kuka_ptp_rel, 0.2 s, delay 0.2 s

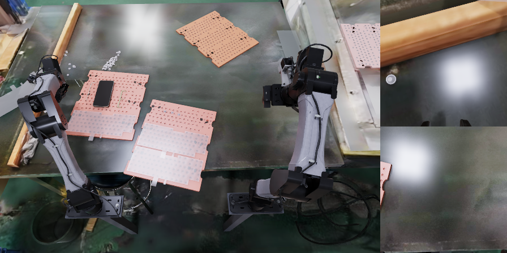R joints -14 76 99 -85 -5 -12, 273 -358 307, 47 -1 -88, -1 -100 0, 92. L joints 21 131 107 -37 -23 -47, 492 565 63, 26 52 -81, 94 -33 9, 25. Camera -194 -45 932, 51 -2 -86, -2 -100 1

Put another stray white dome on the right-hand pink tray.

L: PTP_REL {A1 0.27, A2 0.74, A3 0.34, A4 -0.35, A5 -0.03, A6 -0.15}
